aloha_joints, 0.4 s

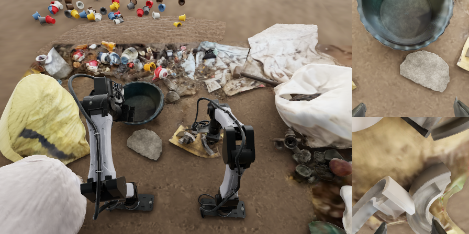R joints 7 110 79 -63 0 -71, 330 -168 47, -7 -1 -100, 98 -19 -7, 44. L joints 12 78 99 -84 6 10, 280 253 306, 47 0 -88, 1 -100 1, 92. Camera -164 -3 964, 56 3 -82, 7 -100 0
[0.210, 1.366, 1.735, -1.467, 0.108, 0.181, 1.00, 0.127, 1.918, 1.373, -1.102, 0.007, -1.244, 0.48]

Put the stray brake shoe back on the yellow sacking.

[0.210, 1.366, 1.735, -1.467, 0.108, 0.181, 1.00, 0.127, 1.873, 1.621, -1.337, 0.007, -1.244, 0.48]
